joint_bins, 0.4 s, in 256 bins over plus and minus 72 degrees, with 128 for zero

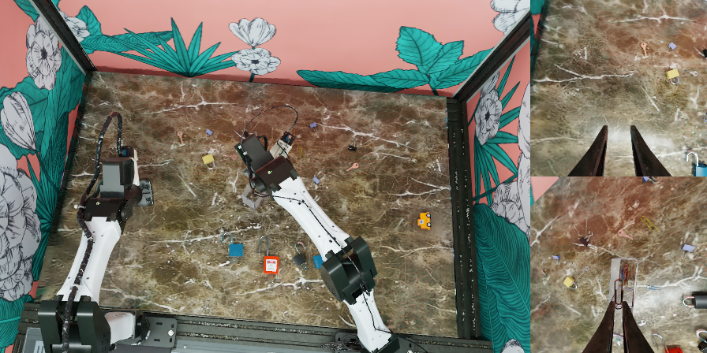R joints 40 131 120 -60 12 66, 424 5 116, 37 5 -93, -43 -88 -22, 9. L joints 3 84 58 -35 0 -6, 353 324 127, 48 3 -88, 15 -99 5, 29. Camera 61 -17 1226, 30 2 -95, 8 -100 0

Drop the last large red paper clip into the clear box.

128 129 129 127 129 128 12 128 128 128 128 128 128 78
